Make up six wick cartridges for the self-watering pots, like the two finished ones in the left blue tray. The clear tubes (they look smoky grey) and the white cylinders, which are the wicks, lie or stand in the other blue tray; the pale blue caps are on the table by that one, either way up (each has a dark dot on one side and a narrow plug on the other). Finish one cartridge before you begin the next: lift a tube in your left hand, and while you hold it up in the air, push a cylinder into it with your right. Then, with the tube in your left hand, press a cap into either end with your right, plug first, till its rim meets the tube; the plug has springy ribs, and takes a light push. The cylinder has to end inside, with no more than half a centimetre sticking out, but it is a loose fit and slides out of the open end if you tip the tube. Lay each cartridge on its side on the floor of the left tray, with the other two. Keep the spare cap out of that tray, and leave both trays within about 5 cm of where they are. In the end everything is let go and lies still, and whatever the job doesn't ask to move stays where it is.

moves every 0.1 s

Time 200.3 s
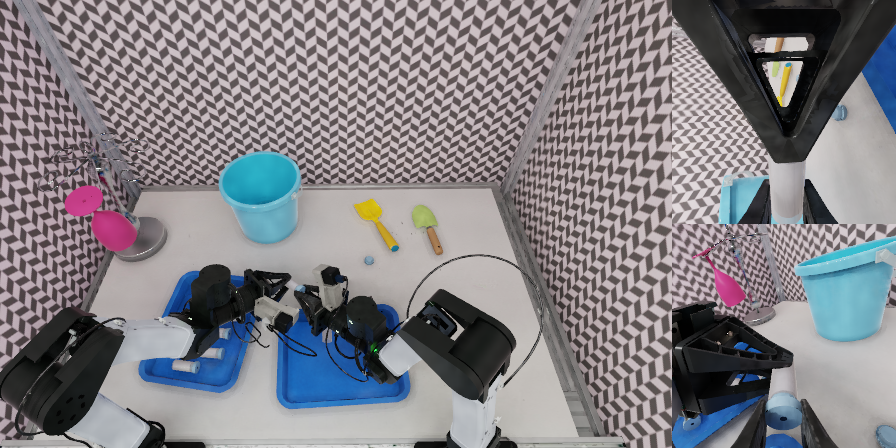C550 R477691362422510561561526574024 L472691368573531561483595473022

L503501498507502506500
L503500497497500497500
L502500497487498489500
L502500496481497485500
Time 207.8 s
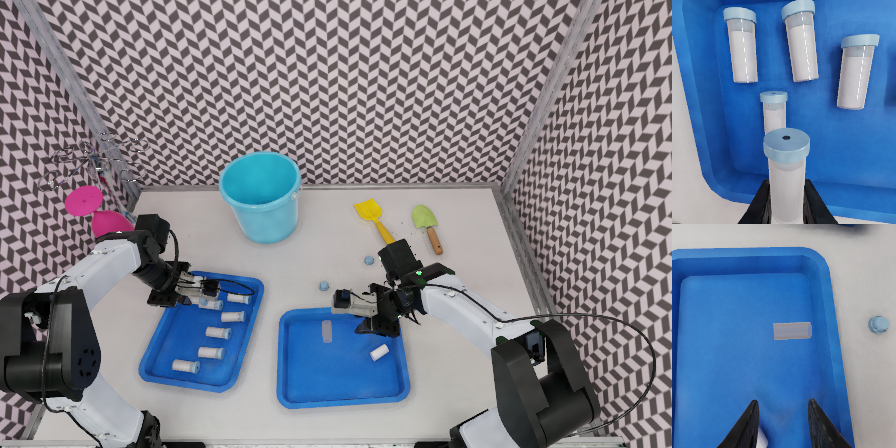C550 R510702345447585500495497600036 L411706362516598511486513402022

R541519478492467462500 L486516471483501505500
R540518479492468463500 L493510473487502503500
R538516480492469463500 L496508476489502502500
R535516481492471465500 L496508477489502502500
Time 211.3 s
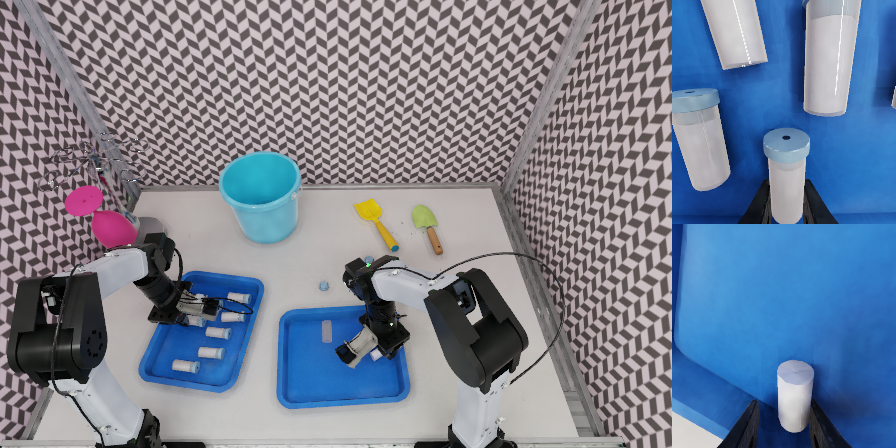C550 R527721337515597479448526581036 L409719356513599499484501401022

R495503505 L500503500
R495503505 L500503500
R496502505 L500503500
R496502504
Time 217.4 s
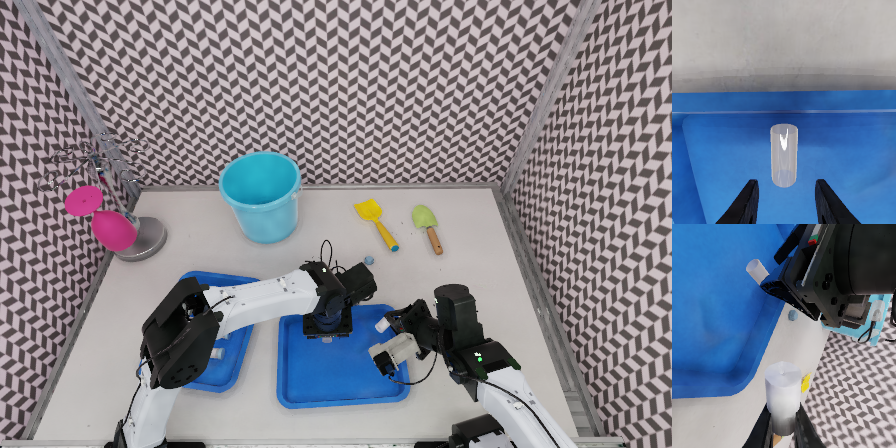C550 R524689345444561556458421544015 L493712346496599516600503504041

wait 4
L502502501501500499500
L504504502
L504510502
L503516502
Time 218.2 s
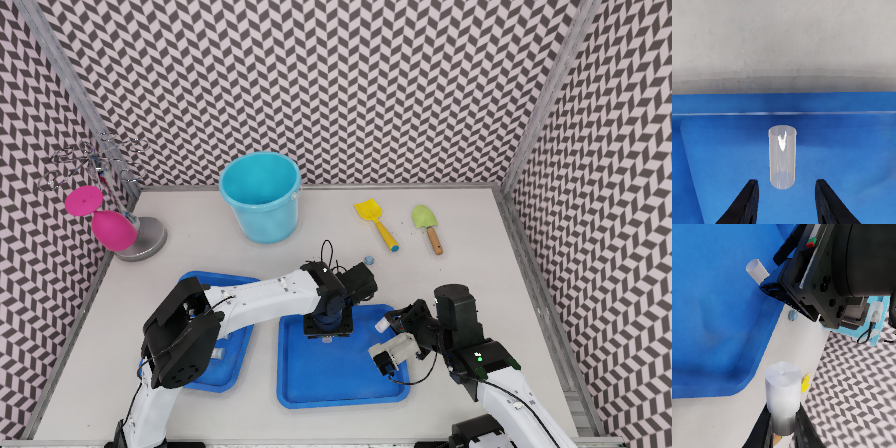C550 R524689345444561556458421544015 L494713346496599516600503504041

L501520500
L497523498500501500500
L496520497
L497517498
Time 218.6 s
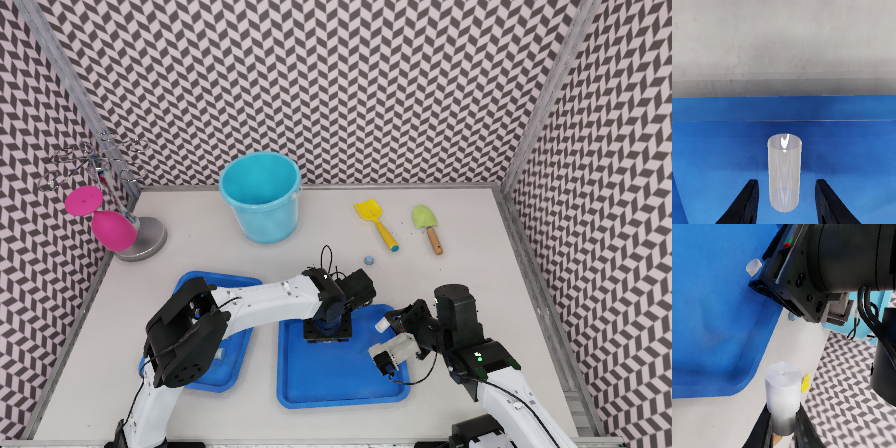C550 R524689345444561555458421545015 L493718346496599516600504504041

L499511499
L499508500
L500505500
L499505499
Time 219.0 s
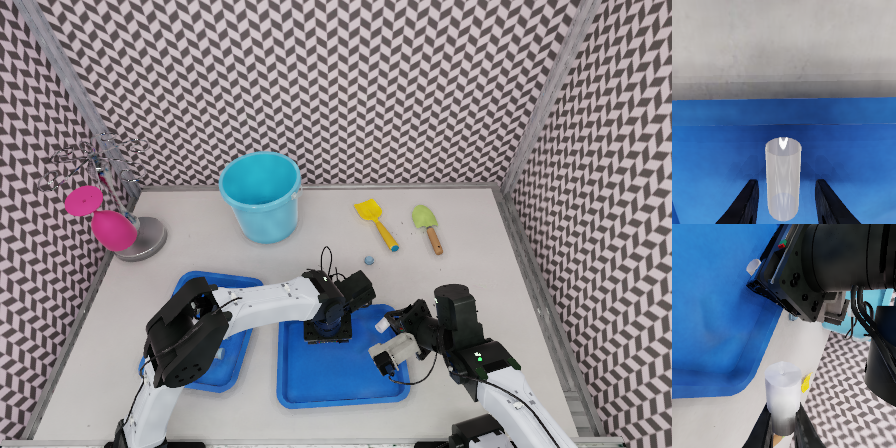C550 R524689345444562555458421545015 L493719346497599516600503504041

L498505499
L498506499
L498505499
L499503499
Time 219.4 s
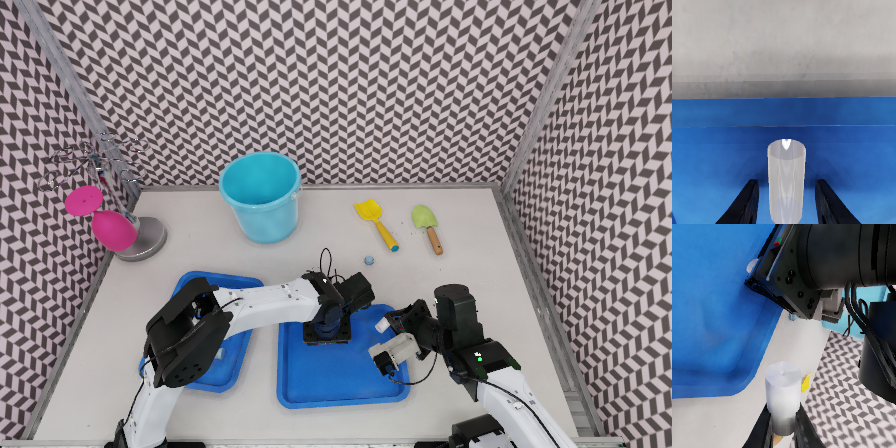C550 R524689345444562555458421545015 L493720346496599516600503504041

hold
hold
hold
L500500500500500501475
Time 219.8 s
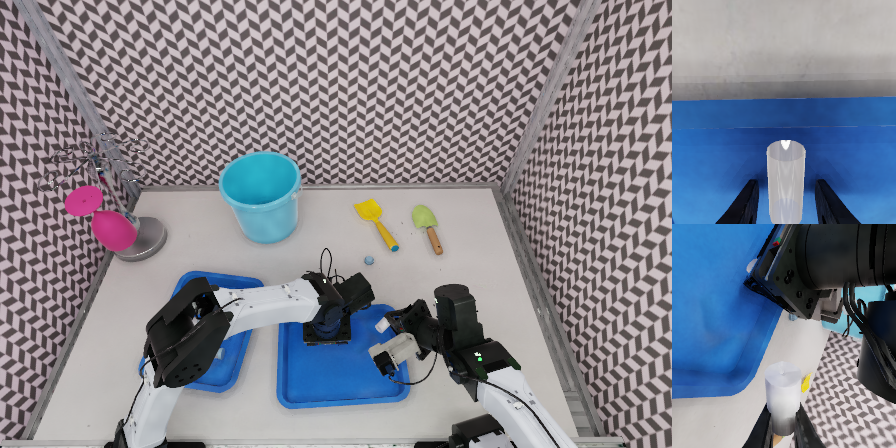C550 R524689345444562555458421545015 L493720346497599516600503503036

L500500500500500501475
L499499500500500501486
L499499500500500501495
L500499500500500501495
L500499500500500501495
L498500499499500502505
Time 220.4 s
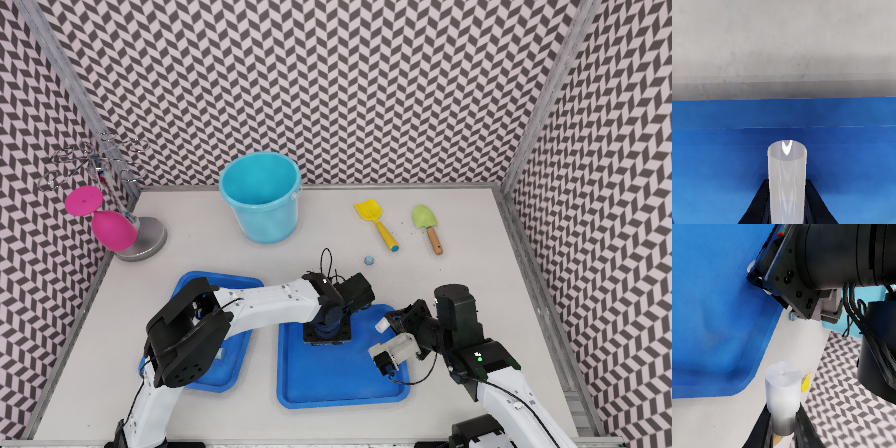C550 R524689345444562555458421545015 L493720346496599516600503503022

L496500498
L496495496498502502500
L496490495497505502500
R500498502502501501500 L497475496496514499500
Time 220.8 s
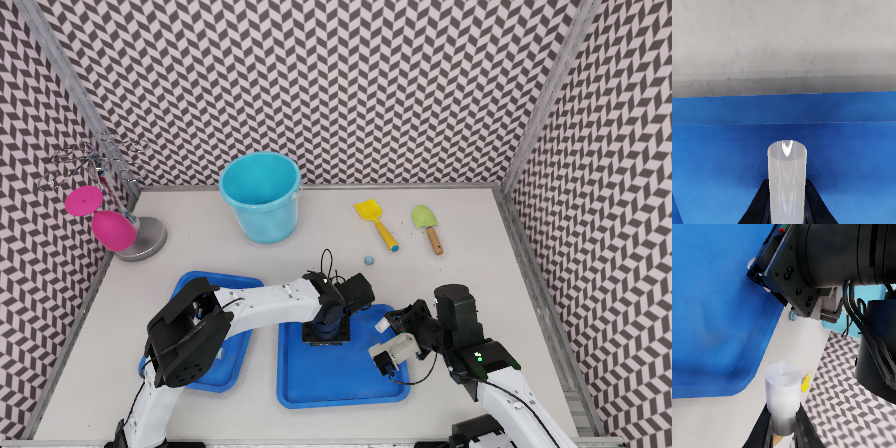C550 R524689345444562555458421545015 L492720345494599515600506500022

R500495505503502501500 L500461499496523495500
R496490514506504503500 L490450503495532489500
R491485522509505504500 L479440506494539484500
R477484532511504506500 L466440510493542482500
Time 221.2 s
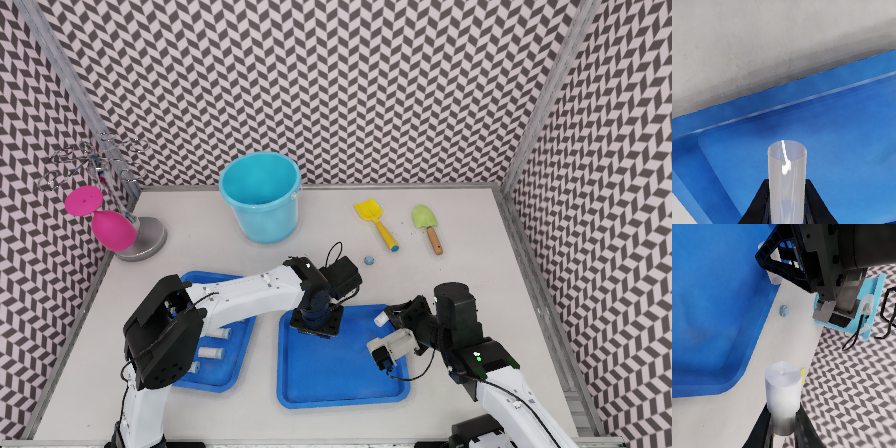C550 R523687348444558559460418542015 L487708346504599510596499472022

R463487537511502507500 L460449508492544483500
R451490543510501507500 L464460507493540485500
R446488548511501508500 L468466506494536485500
R445486551512502509500 L479470505497527486500
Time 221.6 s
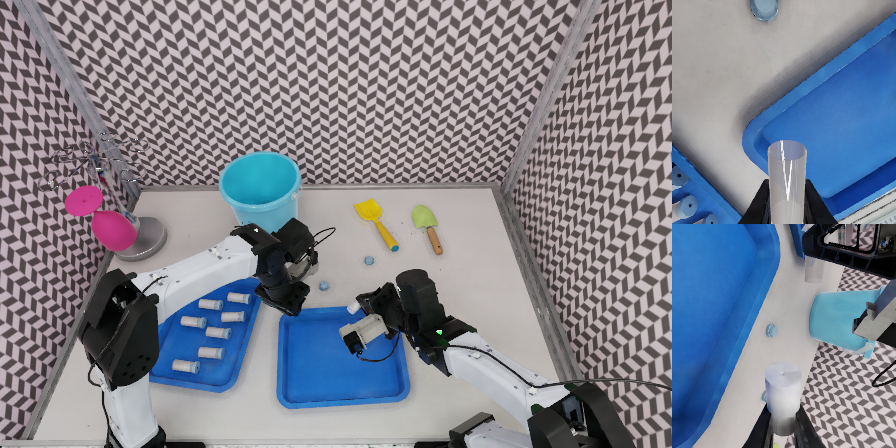C550 R508692358441557557460418540015 L473699352515599499582487444022

R445484551513502510500 L489469507500520487500
R449485543511503509500 L500471504502513488500
R452488535509502507500 L505474501502509489500
R460489521508502506500 L506479498501505491500
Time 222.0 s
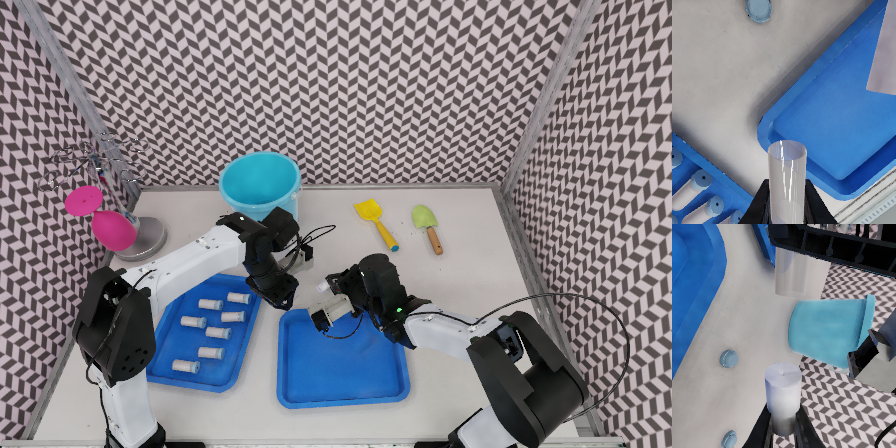C550 R491691370437550560464413535015 L470697354519598495573482434022

R467492510506501505500 L507480498502503492500
R478495501504501504500 L506481500502501492500
R486496498503501503500 L507481501502500492500
R493496500503502502500 L506483502502500493500
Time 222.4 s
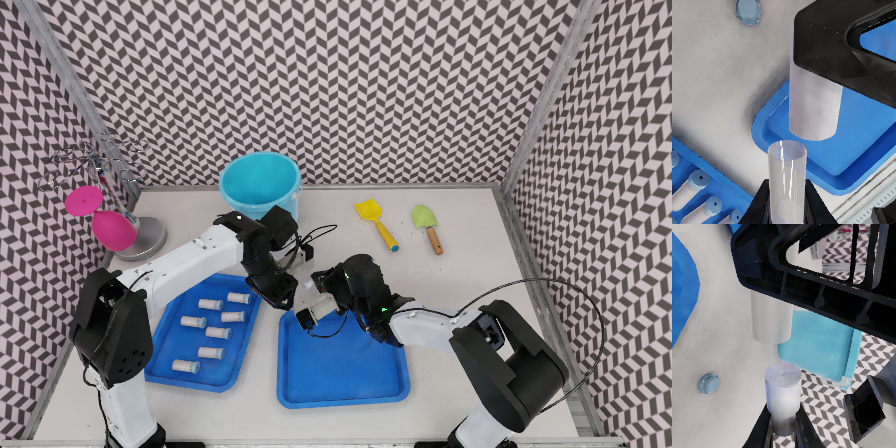C550 R484690371436547560466412532015 L471694353523597495571480433022

R496497501502502502500 L504488502502500495500
R497498502 L501495501
R497498501
R497498501 L500502501
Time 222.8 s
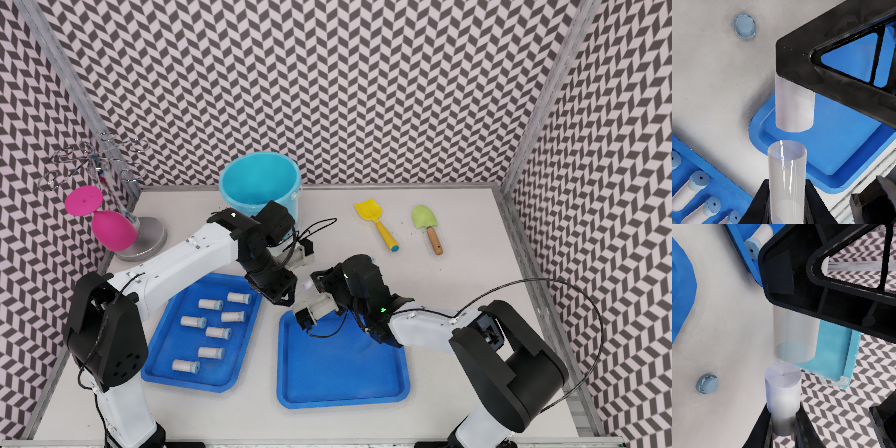C550 R484690371436546561466411532015 L472691353526596496570478432022

R497498501 L499503501
R497499501 L499503501
L500502501
L500503500
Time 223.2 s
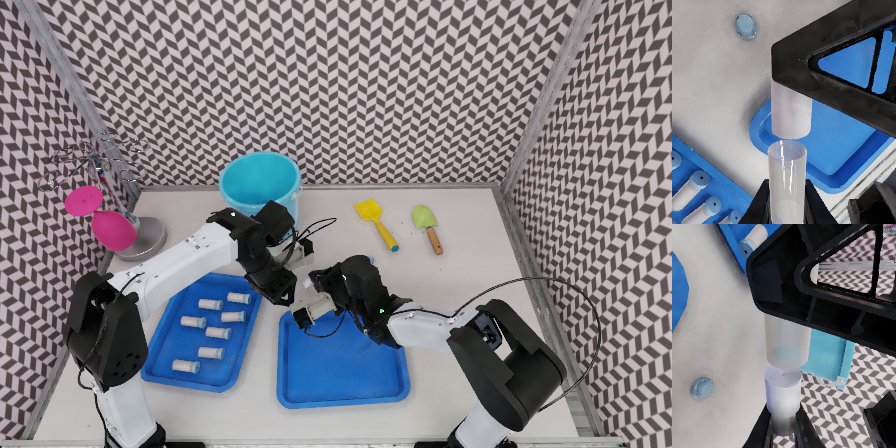C550 R483689371435545562468411531015 L472691354527596496570478432022

L500503500
L499502500
L499502499
R500502499 L499502499
L499502499
L499502499
L499502499
R499501499500503499500 L499502499
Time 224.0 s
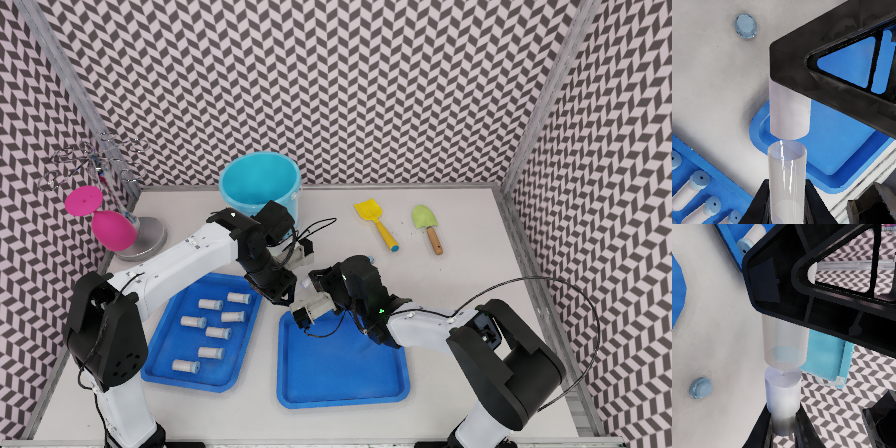C550 R483689371436544562468410531015 L472691354526596496570478433022

R498502498499505499500 L499502499
R497502497499504500500
R499501498499503500500
R499501498
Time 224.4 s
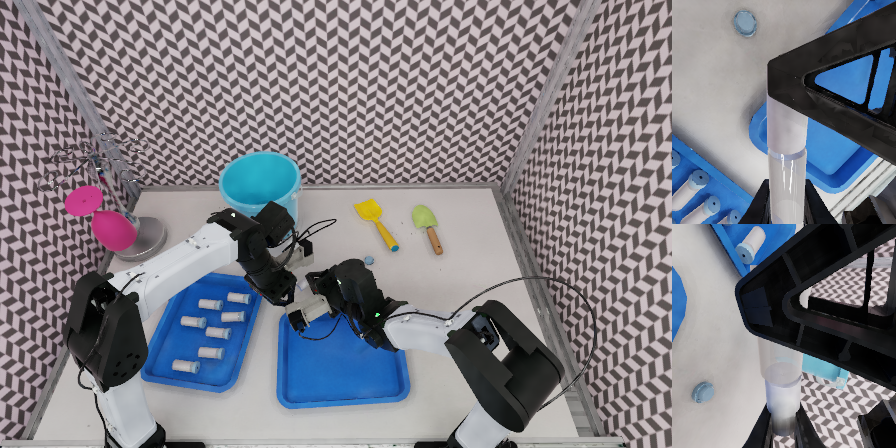C550 R482689370437545564469411532015 L472692353526596495570478433022

R498501497500500500500
R496501495
R496501495500499500500
R496501494499498500500
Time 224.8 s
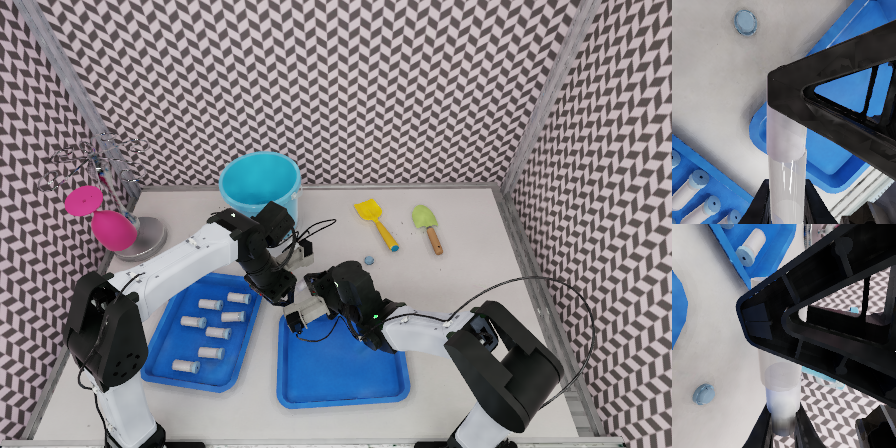C550 R481689369437545564468411532015 L472692353526596496571478433022

R495501494
R494501493
R493501491
R494500492
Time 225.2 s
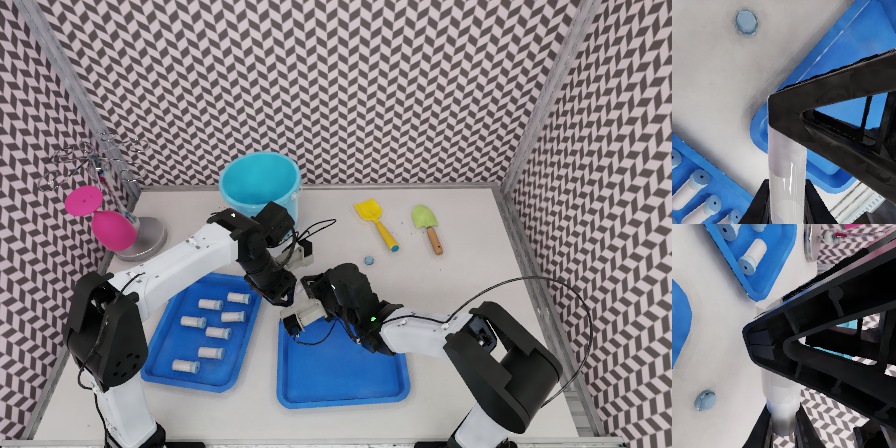C550 R479689368437545563468411531015 L472692353526597496571478433022

R496500493
R499500496
R500500498
R501500499
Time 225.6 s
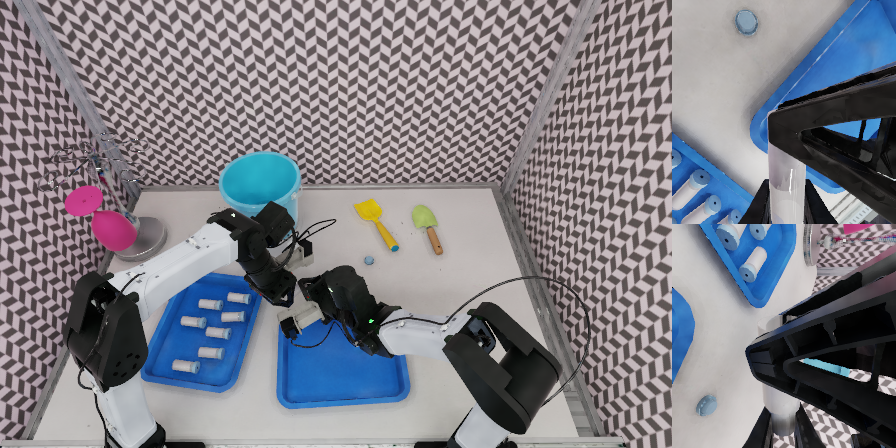C550 R478689366436545562468411532015 L472692353526597496571478433022

hold
R501501499
hold
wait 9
R501499499500501500521
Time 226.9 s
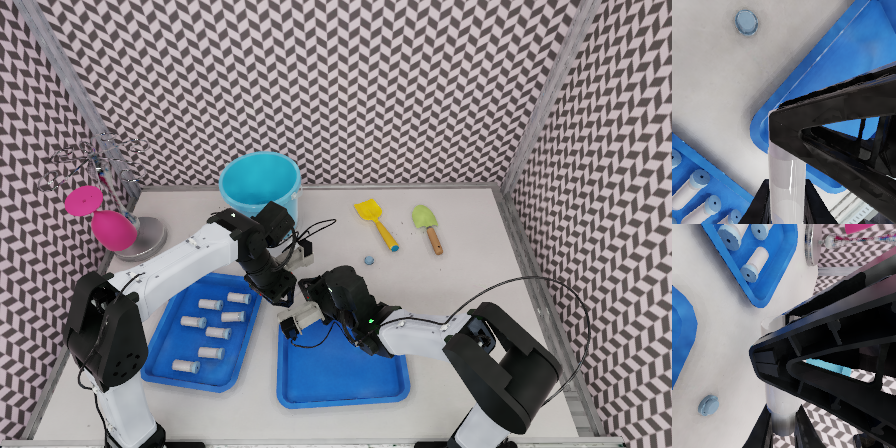C550 R478690366436545562468411532019 L472692353526597496571478433022

R501499499500501500521
R501499499500500500512
hold
R501498500
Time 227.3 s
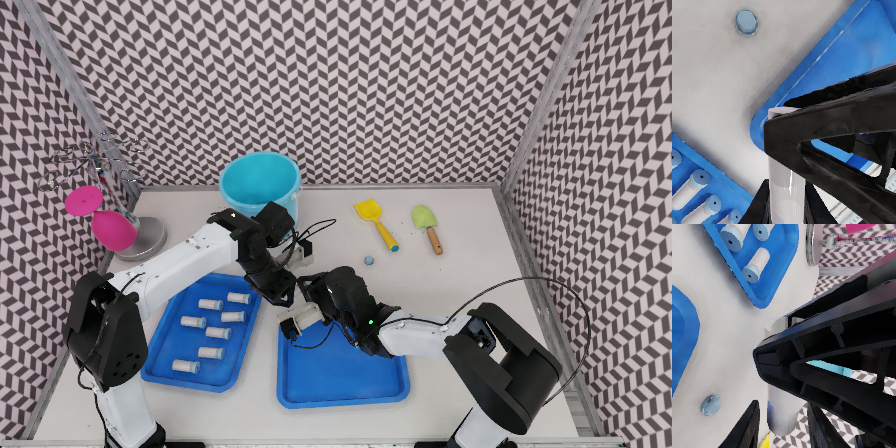C550 R478690366436546562468411532035 L472692353526597496571478433022

R501498501
R500499500
R499500499500499500500
R501500502500498500500
R504500504
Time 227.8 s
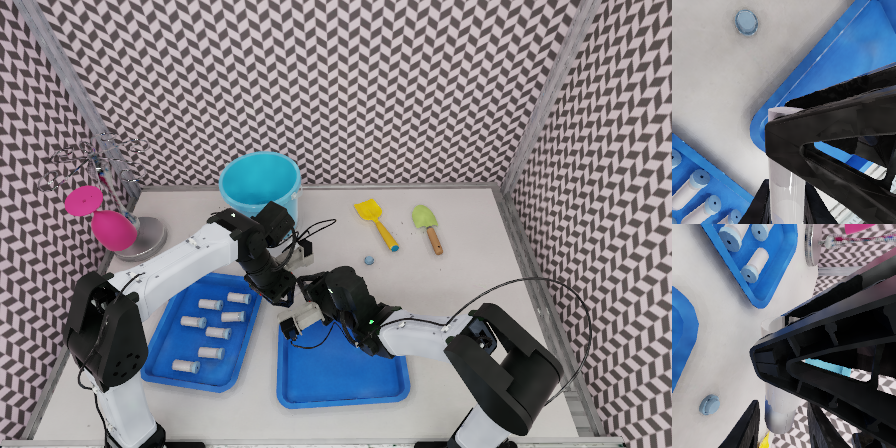C550 R478689366436545562468411532035 L472692353526597496571478433022

R511500511
R516501517
R516501518501499500500
R512500514
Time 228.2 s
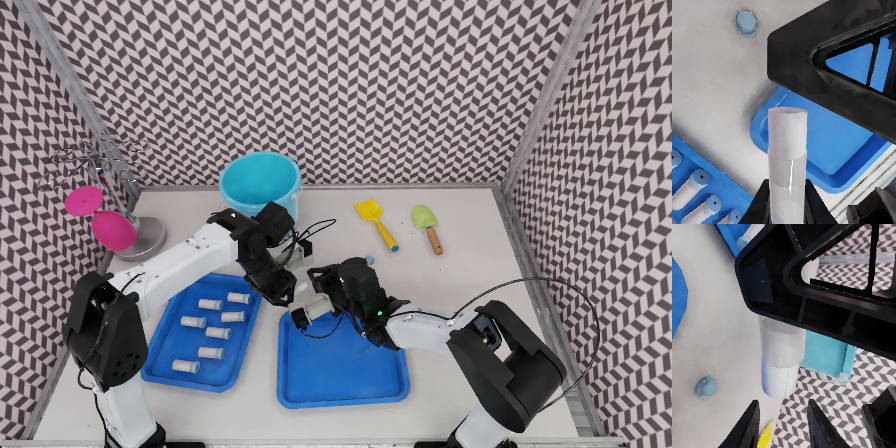C550 R484690371438545564469411534035 L472692353526597496571478433022

R503500506501498500473
R499500502501497500473
R496500500501498499487
R495500499
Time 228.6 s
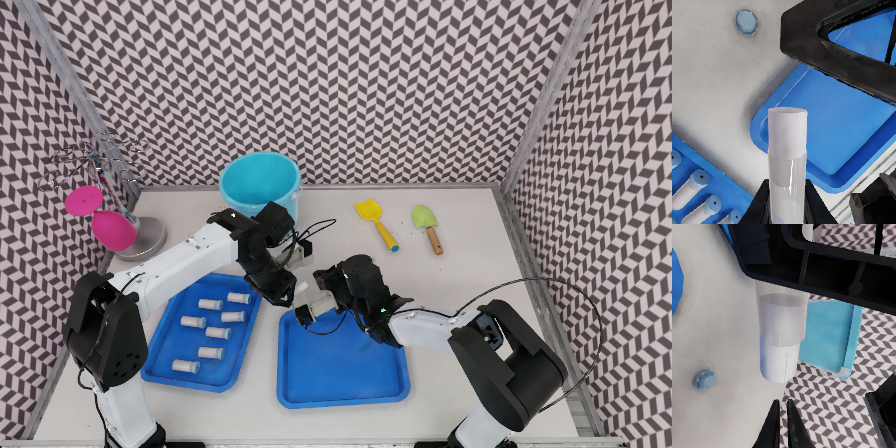C550 R485690372438545564470411534007 L472692353526597496571478433022

R491500495501499499500
R487500491
R485500488
R485500487
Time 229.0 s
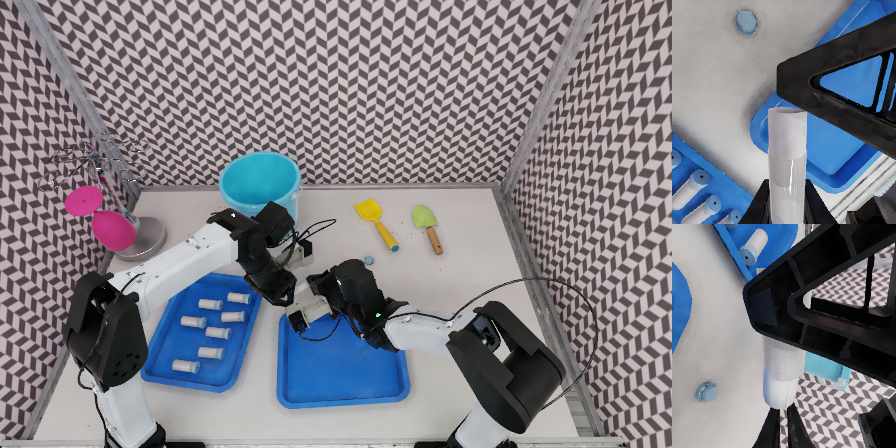C550 R481690369437545563468411532007 L472692353526597496571478433022

R486500487
R486499486500500501500
R487500487500498501500
R488500488500496501500 L502500502
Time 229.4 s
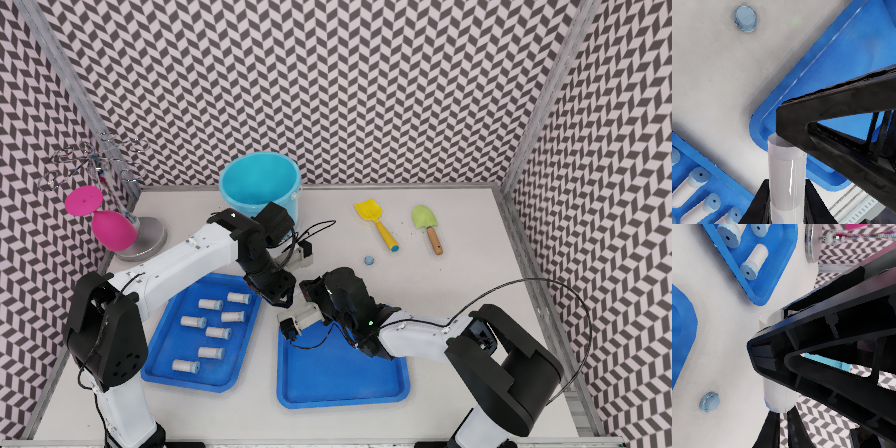C550 R478689365437545563468411532007 L471692353525597495571478433022

R494501495499496501500 L502500502
R498502499498495502500 L502500502
R510504507494497504500 L501500502
R520506514490497506500 L501500502
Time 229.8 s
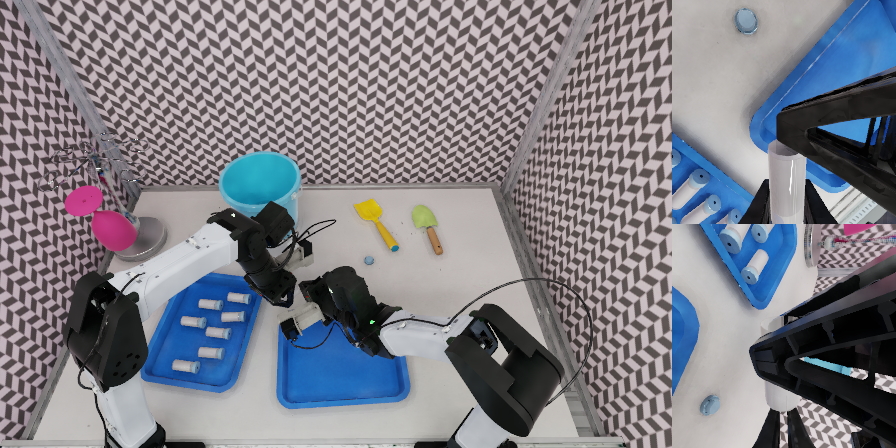C550 R479690366436546562469411533007 L472692353526596496571478433022

R535512518483501510535 L499500502501501501500
R542515517477503513535 L497501501501502502500
R551520512469506517519 L495502505505506505500
R556521510465509520500 L493502509510510508500
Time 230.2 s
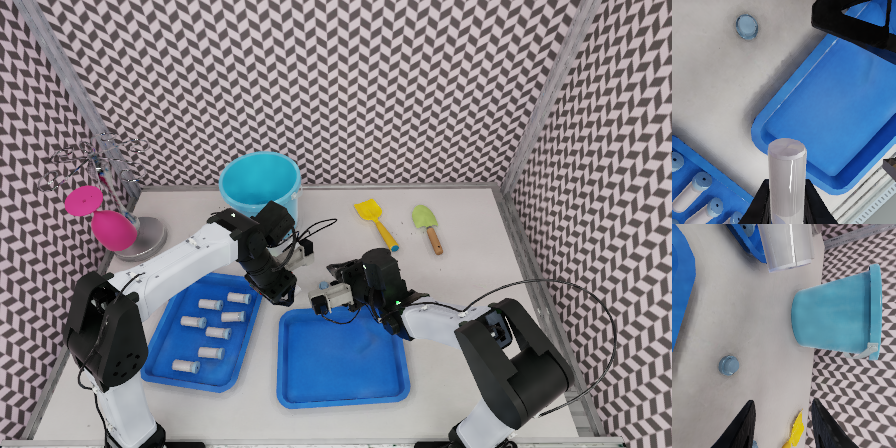C550 R497694376437551559484417554041 L472692354525597497569480431022

R559522512461513523500 L494501517518517512500
R556523513459515525500 L496499523525523514500
R540522517458516526500 L502495525532530515500
R526521523458516527500 L505492527537533516500
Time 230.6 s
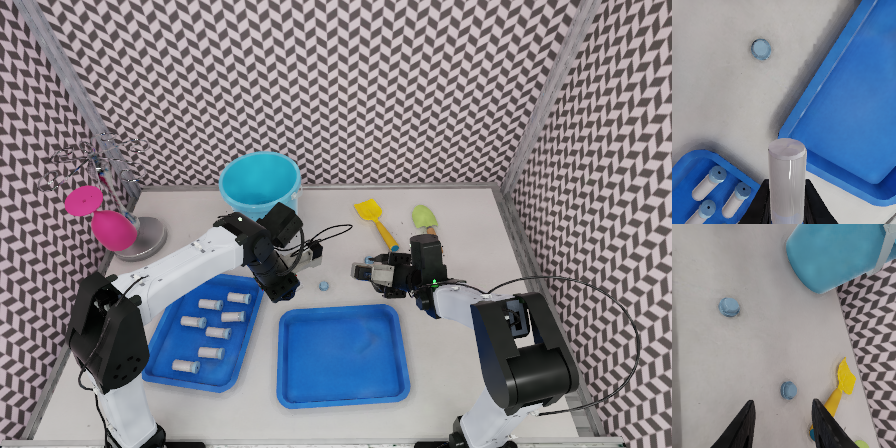C550 R519701384438557554517442580041 L472693359517598514553503415022

R508519527459515527500 L504490524541535514500
R497517529460514527500 L504485523543535512500
R492517530465512524500 L507478525546535507500
R492516529468511522500 L512472528547535503500
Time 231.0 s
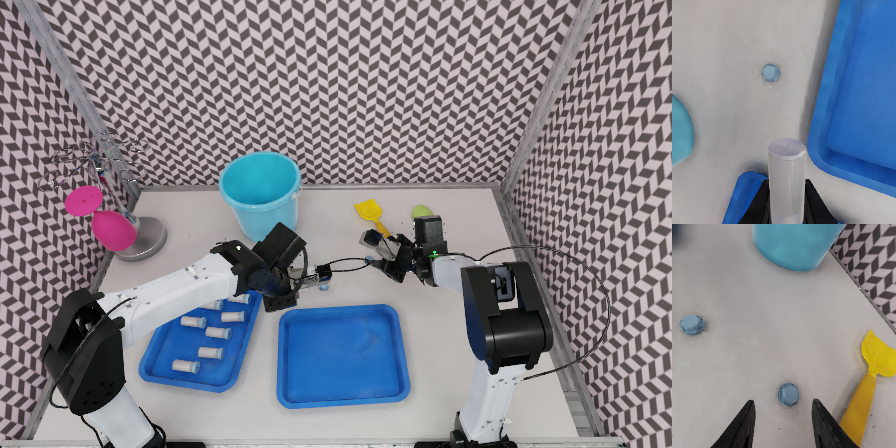C550 R520705396433558546540476589041 L473694362518590540518537409022

R495519523474509517500 L515469526549535498500
R497520519479507514500 L517466523550536494500
R497520509485503510500 L516463519551537489500
R497518503490501507500 L517457518552537484500
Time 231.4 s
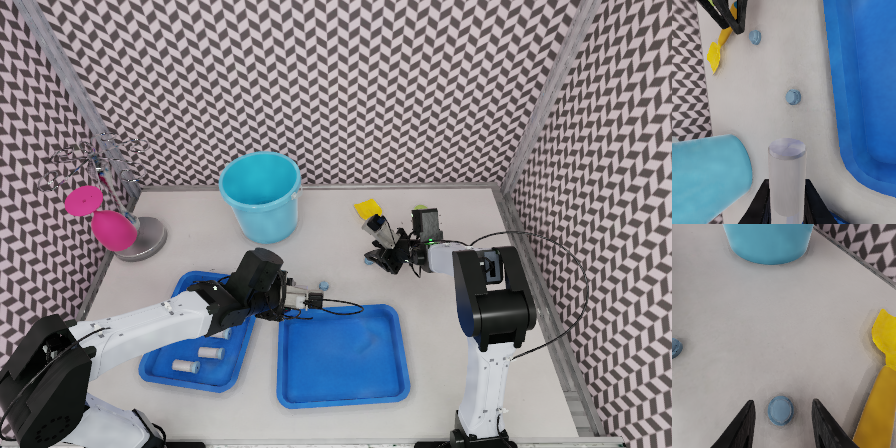C550 R519710402430558542549496587041 L474693364540569561490569429022

R497513499493499505500 L511460518549535481500
R498508500496499504500 L507464515547533481500
R498506500497498503500 L503473512539528483500
R498506500497498503500 L501483510532524485500
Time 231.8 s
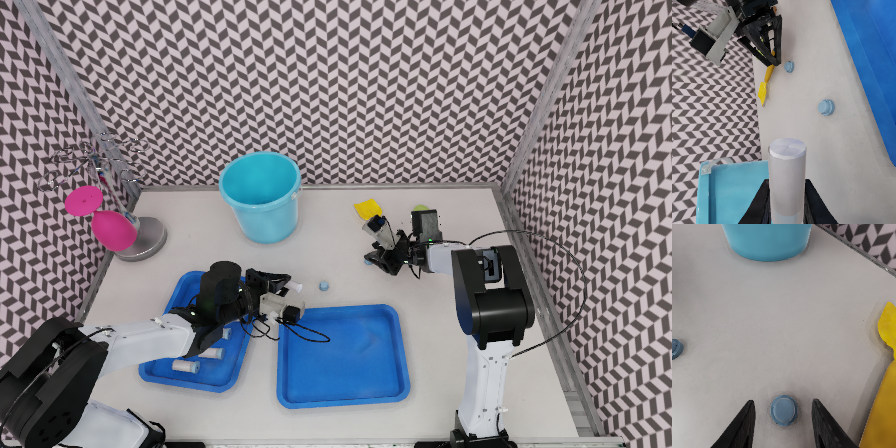C550 R519711401430558541550499587041 L471693368566540564487590458022

R498507500497498503500 L502491508523518489500
R498507500497498503500 L501494506517513492500
R499506500498498502500 L504488502513509494500
R499503500 L504487501510506496500
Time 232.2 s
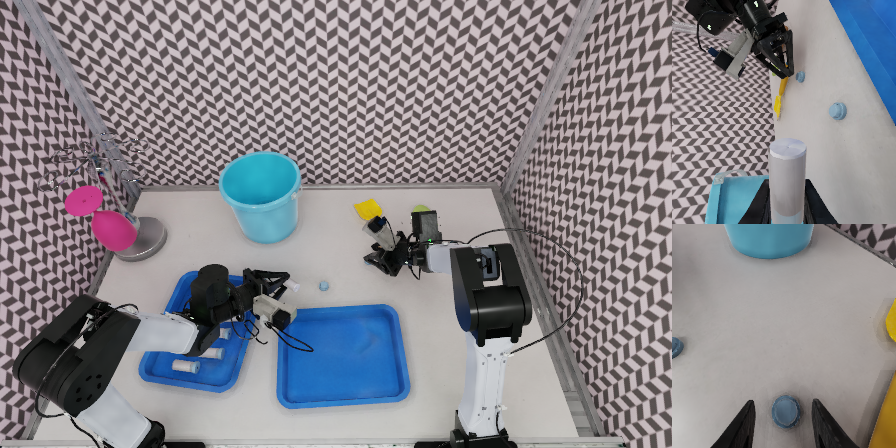C550 R519713401428558539549502587041 L471694370575527560489595471022

L503490499506503497500
L500495500504501498500
hold
hold
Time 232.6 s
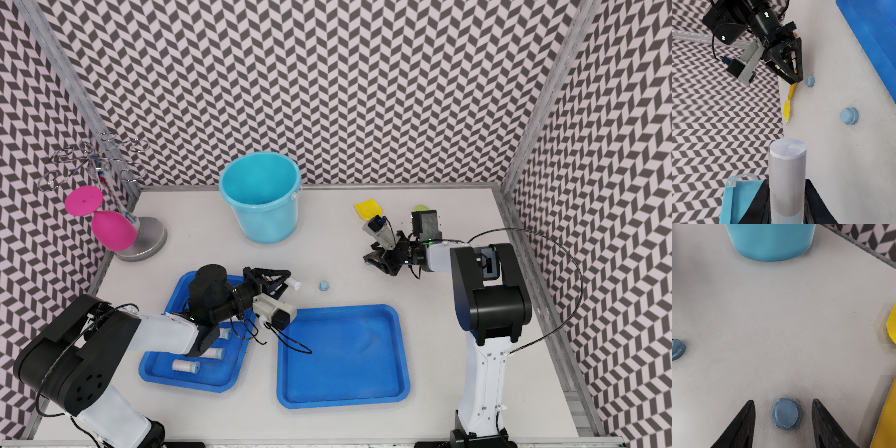C550 R519713401427557538548502588041 L472691370577523559490596475022

hold
hold
hold
hold
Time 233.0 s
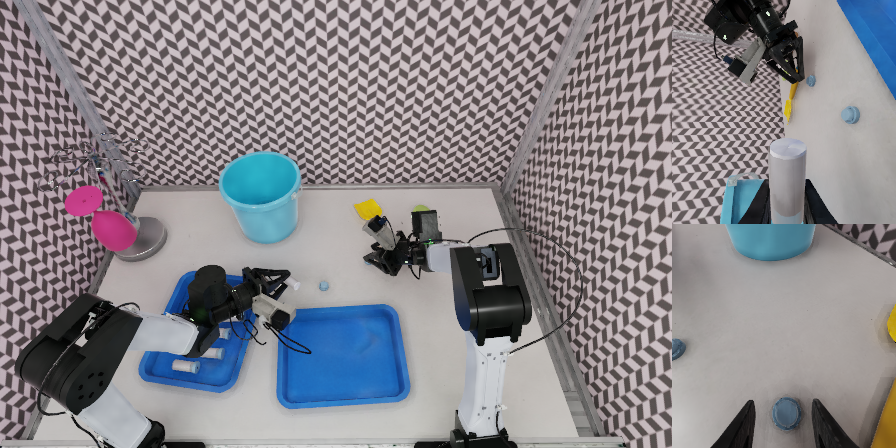C550 R519713401427557538548503588041 L472691370577522560491597476022

hold
R500501501
R500502503502500500500
R500508503
R501513503
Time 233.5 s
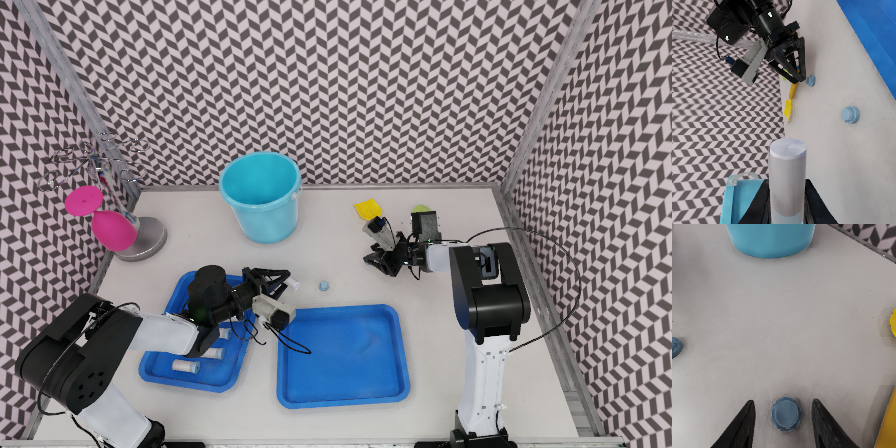C550 R519715402427557538548503588041 L472691370577522560491597476022

R501516502
R501518501501500500500
R501515499
R502513498
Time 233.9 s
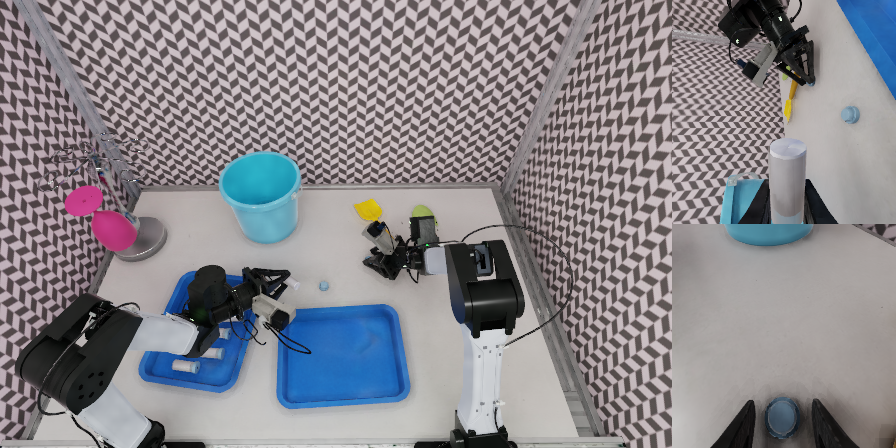C550 R519719402427558538548503588041 L472691370577522560491597476022

R502508497
R501505498
R501503497
R501503497
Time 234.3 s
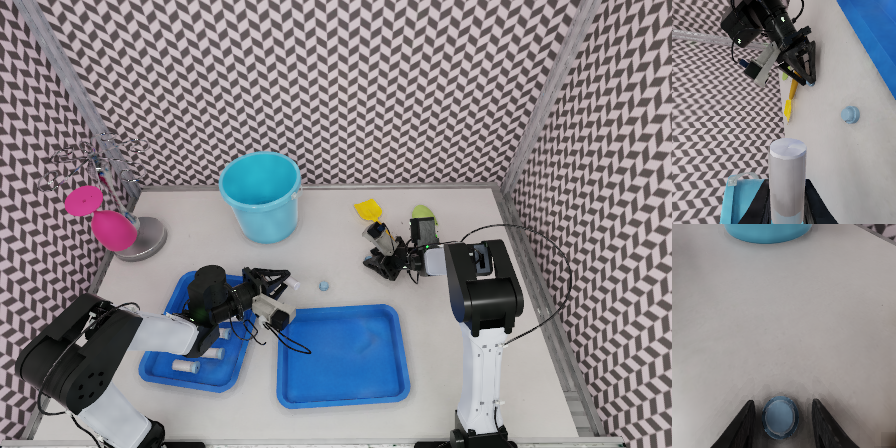C550 R519720403428557538548502588041 L472691370577522560491597476022

R501504496
R501504496
R501503497
hold
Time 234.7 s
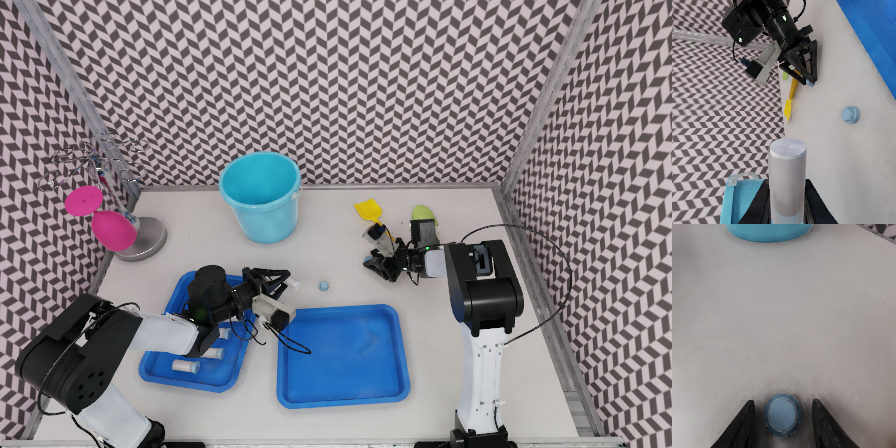C550 R519721402427557539548502588041 L472691370577522560491597476022

hold
hold
hold
hold
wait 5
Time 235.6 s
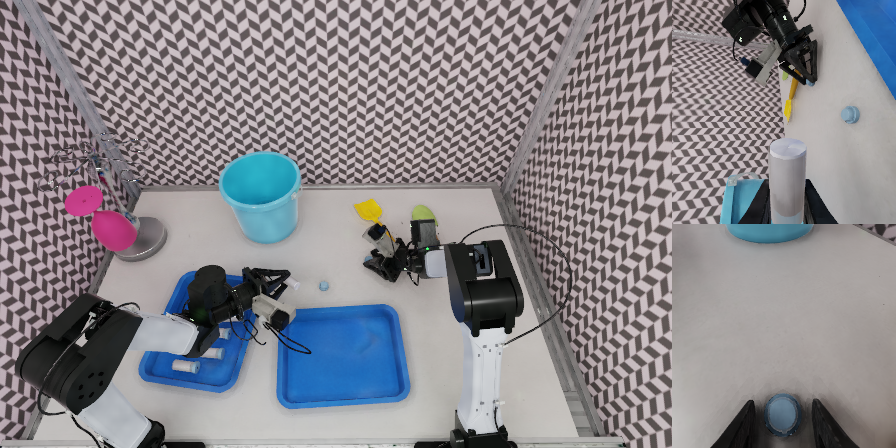C550 R519721402427556539548501588041 L472691370577522560491597476022

R500501499498501500478
R500501499498501500478
R501501500499501499488
hold
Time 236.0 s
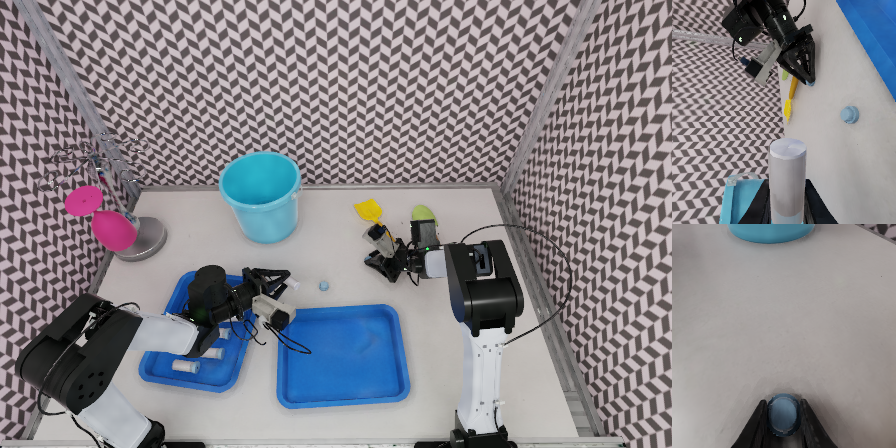C550 R519721402427556538548502588024 L472692370577522560491597476022

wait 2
R501503499498501499506
R502505497496501498500
R505507492493501495500
R507508487490502492500
R510505480485502486500
R513502474481503480500
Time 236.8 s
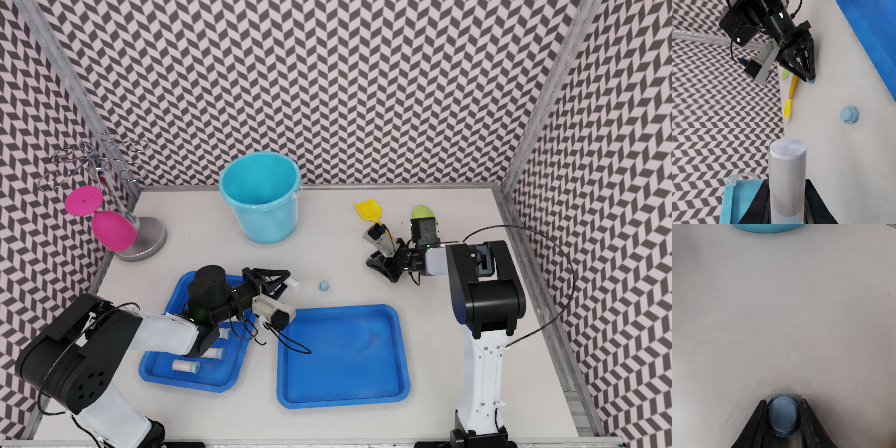C550 R521721400431563536549505587024 L472692370577522560491597476022

R516497471478502472500
R516492467477501467500
R515489465476499462500
R515484464476498461500
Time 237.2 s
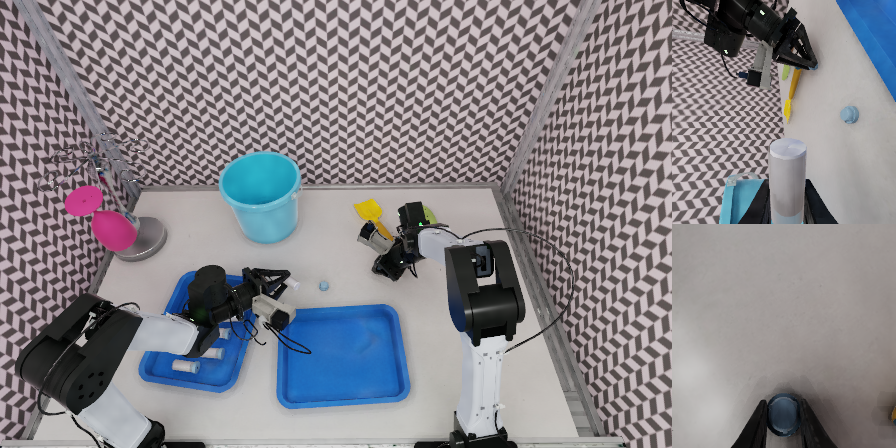C550 R525720393455587520553508584024 L472692370577522560491597476022

R514481466477497460500
R513483469478497461500
R513493468477498462500
R514499467476500462500
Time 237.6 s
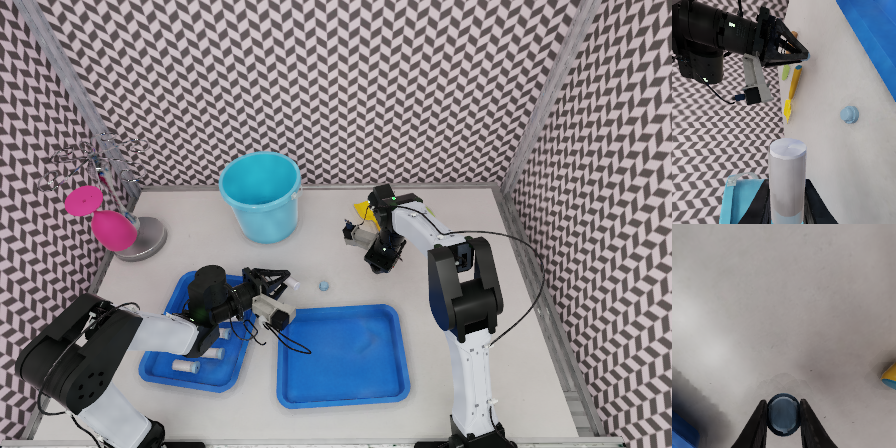C550 R526714387490599502551504586024 L472692370577522560491597476022

R512502472478500465500
R508501479482500468500
R503505486487500475500
R500509490490500481500
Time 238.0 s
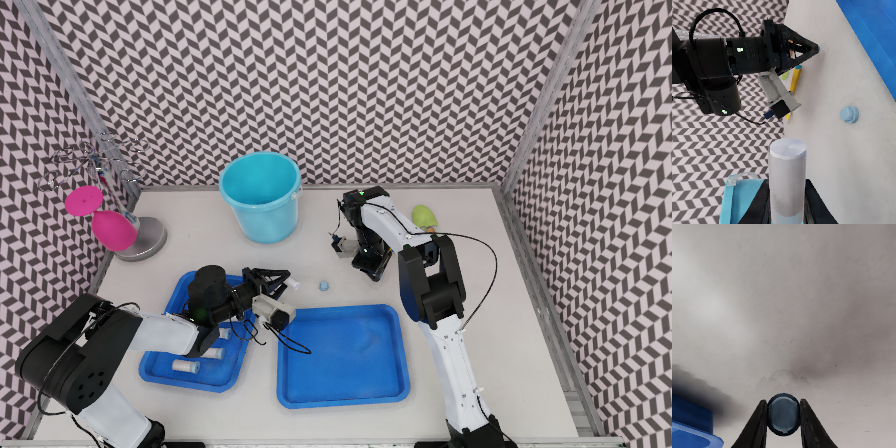C550 R526717384518597485550503586024 L472692370577522560491597476022

R501508491493501487500
R502506493496501492500
R502502493497501496500
R500499496
